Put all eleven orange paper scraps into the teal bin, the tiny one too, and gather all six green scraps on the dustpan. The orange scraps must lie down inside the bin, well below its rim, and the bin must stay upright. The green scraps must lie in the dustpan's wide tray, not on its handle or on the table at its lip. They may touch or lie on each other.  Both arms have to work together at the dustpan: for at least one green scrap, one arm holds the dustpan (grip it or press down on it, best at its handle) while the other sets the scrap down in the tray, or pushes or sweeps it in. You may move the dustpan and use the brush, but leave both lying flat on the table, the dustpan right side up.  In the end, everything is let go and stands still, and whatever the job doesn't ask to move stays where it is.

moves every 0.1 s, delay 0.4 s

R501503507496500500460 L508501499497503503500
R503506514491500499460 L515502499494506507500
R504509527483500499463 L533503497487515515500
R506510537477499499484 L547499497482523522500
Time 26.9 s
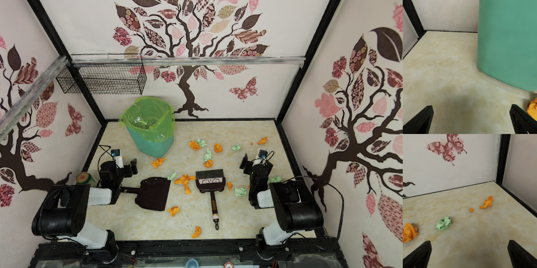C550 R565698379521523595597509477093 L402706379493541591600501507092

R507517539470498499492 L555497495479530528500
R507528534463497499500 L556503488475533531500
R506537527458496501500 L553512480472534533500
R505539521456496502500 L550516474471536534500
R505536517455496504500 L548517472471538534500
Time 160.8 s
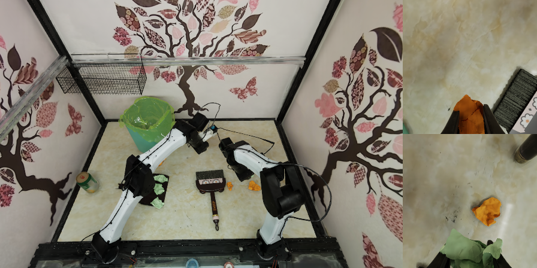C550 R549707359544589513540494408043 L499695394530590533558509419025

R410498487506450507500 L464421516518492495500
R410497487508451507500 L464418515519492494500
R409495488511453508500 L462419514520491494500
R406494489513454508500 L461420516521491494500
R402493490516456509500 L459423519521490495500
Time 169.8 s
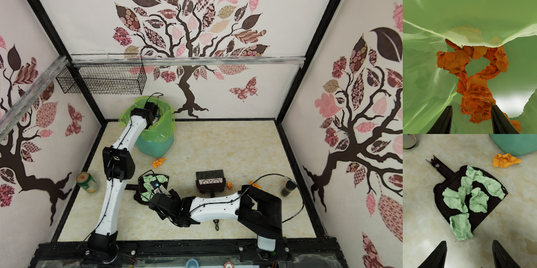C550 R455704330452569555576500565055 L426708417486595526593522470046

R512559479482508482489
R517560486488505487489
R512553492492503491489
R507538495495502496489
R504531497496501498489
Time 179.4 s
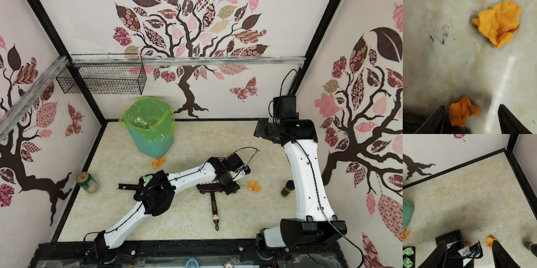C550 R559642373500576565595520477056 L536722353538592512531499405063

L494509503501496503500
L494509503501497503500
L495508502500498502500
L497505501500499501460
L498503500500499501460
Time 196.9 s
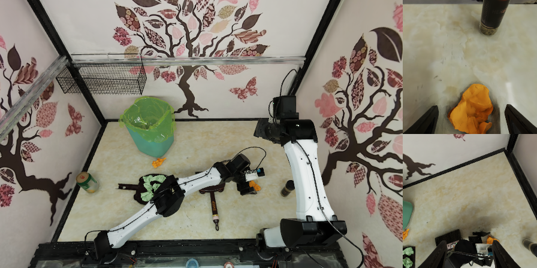C550 R559642373500576565595520476056 L564722354574567500499501400080

L497515500498498503493
L498512501499498503500
L498512500499498503500
L498511500499498502500
L499506500499499501460
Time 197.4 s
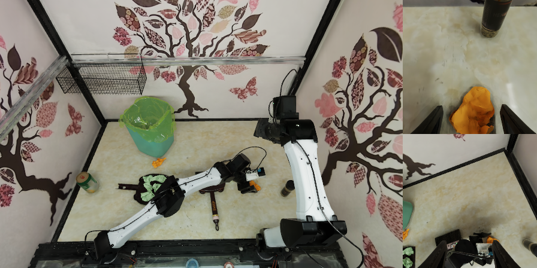C550 R559642373500576565595520476056 L565722354575566501499502400069

L499502500499500501460
L499502500500500500460
L499501500500500500460
L499501500500500500460
L500499500500500500460
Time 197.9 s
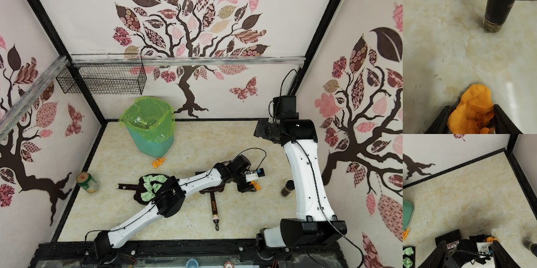C550 R559642373500576565595520476056 L564724354574568502501501400046

L498492500
L497485500
L494471499
L490457499
L489450499
L491444500
L496450501502501497490
L498459501502501497490
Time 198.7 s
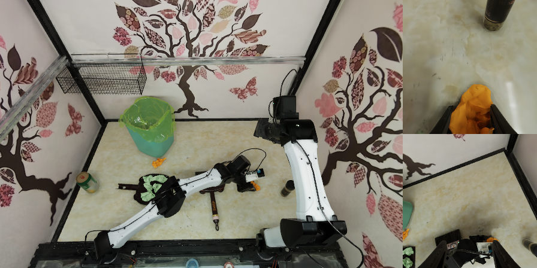C550 R559642373500576565595520476056 L564725354573569501501500400042

L499466502502501496490
L501468503502501496490
L502467503503501495490
L502467503503501495490
L502469503503501495490
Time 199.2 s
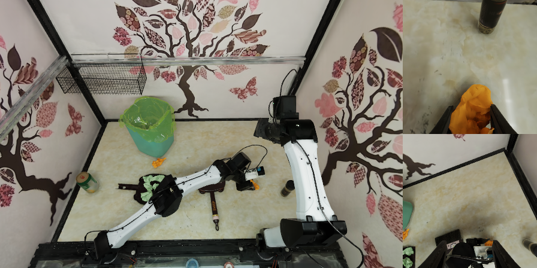C550 R559642373500576565595520476056 L561719352570571500501498400042

L502473503502501496490
L501483502502501497490
L500495500
L499505498
L499509498
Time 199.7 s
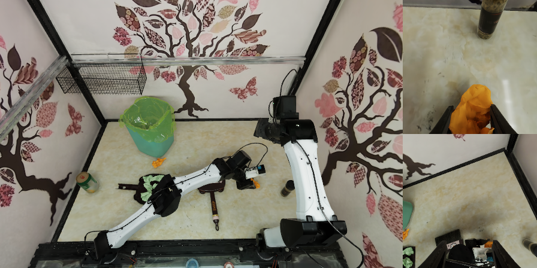C550 R559642373500576565595520476056 L561713353572570501501500400042

L500509498
L500508499
L500507499
L501506500
L501504500
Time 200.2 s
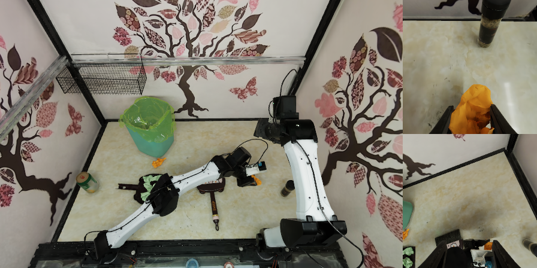C550 R559642373500576565595520476056 L562709353574568501501501400042

L502501500
L502501500
L501502500
L501502500
L501502500
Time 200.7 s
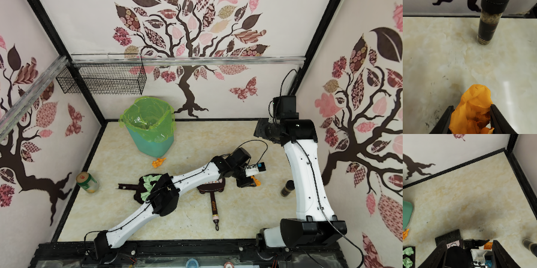C550 R559642373500576565595520476056 L561710353573568501501501400042

L500503500
L500503500
L500503500
L500503500
L500503500
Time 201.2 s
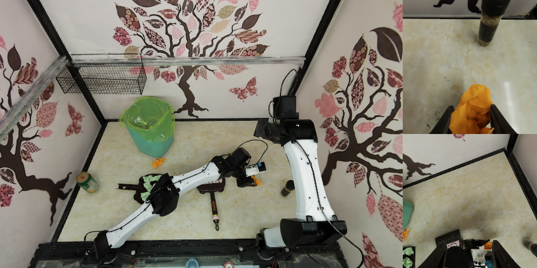C550 R559642373500576565595520476056 L562710353573568501501501400042

L494499504499498502504
L489495507499497503500
L473484517499493506500
L458472526500489509500
L441457536501484511500
L432440542504481511500
L428433543506480510500
L427437540506480511500
L425447536505480511500
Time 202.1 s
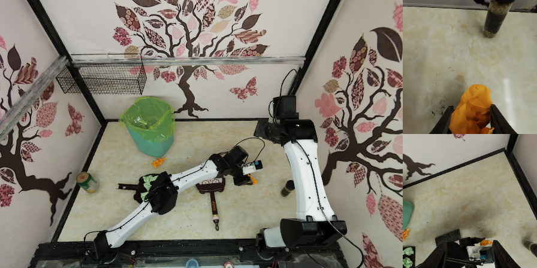C550 R559642373500576565595520476056 L555710357569572503505499400042

L424456534505480512500
L423455533506479511500
L422452533507479510500
L422449532508479508500
L422448532509479507500
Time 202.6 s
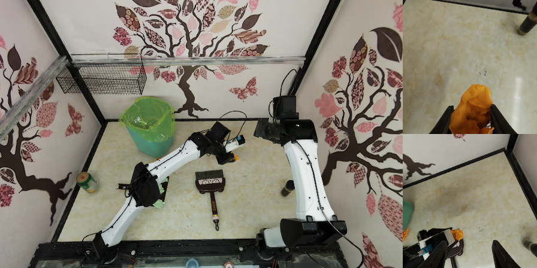C550 R559642373500576565595520476056 L532687375561576523528507404042

L423444532511478505500
L424440532513478504500
L424438531514478503500
L423438530515477502500
L422442529515477501500
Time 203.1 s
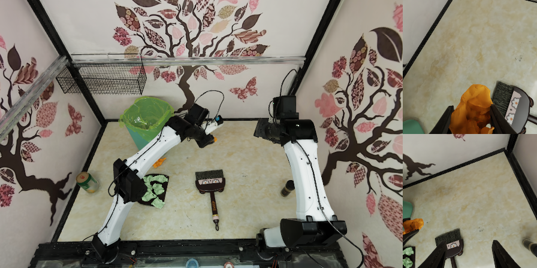C550 R559642373500576565595520476056 L506671390546577543549518415042

L420444528514476501500
L420451529513476501500
L419457530512475502500
L420482526506476504500
L423501524501477505500
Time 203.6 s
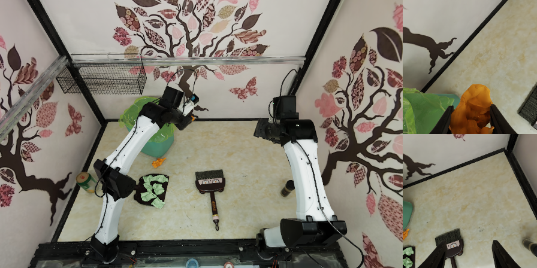C550 R559642373500576565595520476056 L479653405532569565568531434042

L432530521492479506500
L439544519488481506500
L450561515483484506500
L457572510480486505500
L466570503480488505500
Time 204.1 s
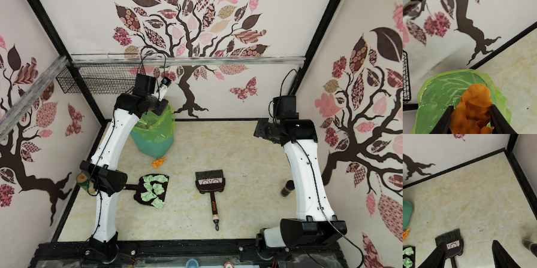C550 R559642373500576565595520476056 L449642417511561578582538458042

L472567499480489504500
L479566497481490504500
L483566495481490504500
L485562492482490504500
L485560490482489504500
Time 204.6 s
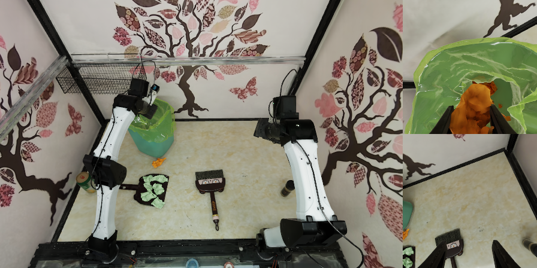C550 R559642373500576565595520476056 L433661423497574567586536464042

L484561487481489503500
L484561485481488503500
L485557483482488502500
L486553483483489502500
L488543484486491502500
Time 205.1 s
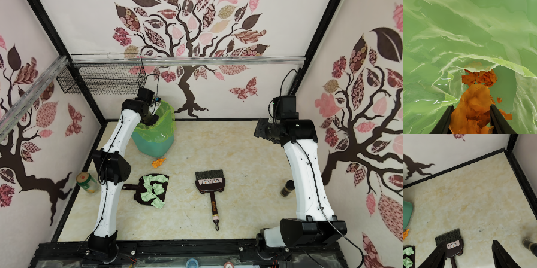C550 R559642373500576565595520476056 L431683423492586551588530464042

L490537485487492502500
L491524486490494502500
L491517487492495502500
L491510488494496502522
L491509489494496502522
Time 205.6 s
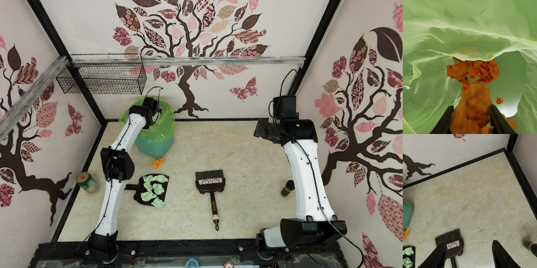C550 R559642373500576565595520476056 L429701421488593536591524467042

L491507490495496502514
L492505491496496502500
L492504492496497502500
L494504492496498502500
L495502494497499502500
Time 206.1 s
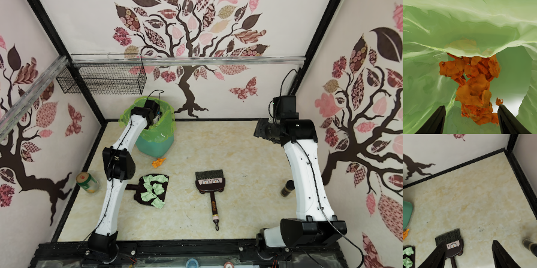C550 R559642373500576565595520476056 L428705420488594532592523467063

L497501497
hold
hold
hold
L500500502
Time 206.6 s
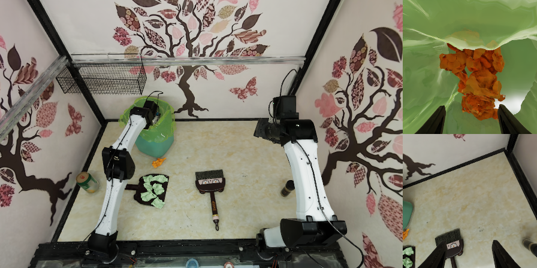C550 R559642373500576565595520476056 L427706417486595528592522469063

L501500502
L501501502
L500502501
L500503500
L500503500
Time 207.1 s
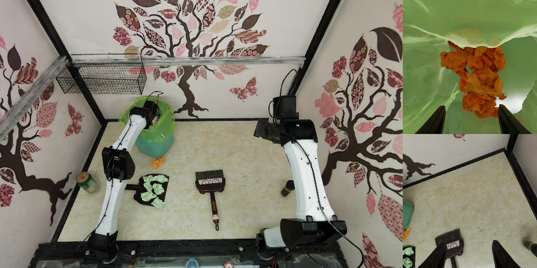C550 R559642373500576565595520476056 L426705417485595527592523469063

hold
hold
hold
hold
hold
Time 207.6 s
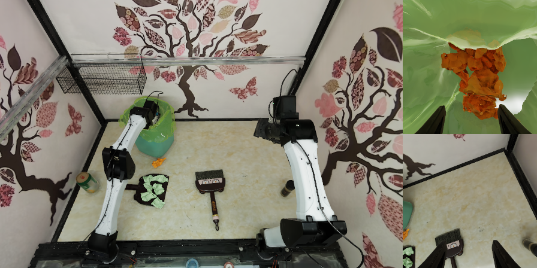C550 R559642373500576565595520476056 L426706418485595528592523469063

hold
L500491502503501501500
L501483503505501501500
L501467506509503502500
L503449509513506502500
L504433511518507501500
L507419513522508500500
L508411512524508499500
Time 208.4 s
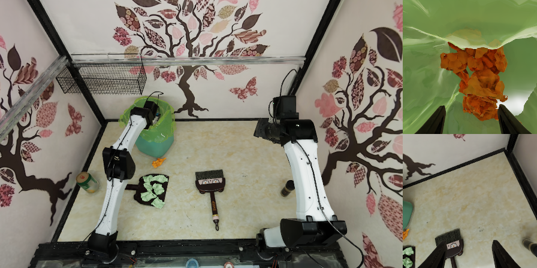C550 R559642373500576565595520476056 L426706418485595527592524469063

L508414511523508499500
L508421506521507498500
L509424503521507497500
L509419494521504491500
L509412487523501486500
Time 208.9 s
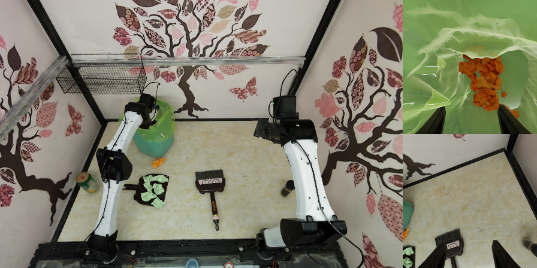C550 R559642373500576565595520476056 L426690420486590542590529467063

L507413472522498479510
L506418459520496473510
L502432446517495471505
L501443441516496471500
L503464438514498474500
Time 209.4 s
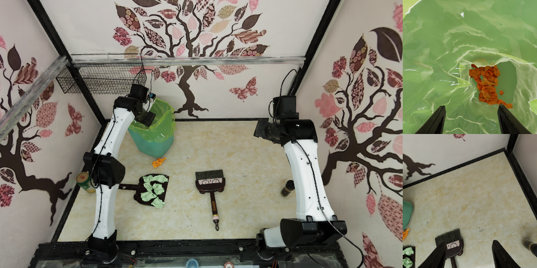C550 R559642373500576565595520476056 L427669418492582557590531469065

L506480438512500476500
L509502448511503480500
L511517459510505484500
L515538478511509488500
L518551492512511490500
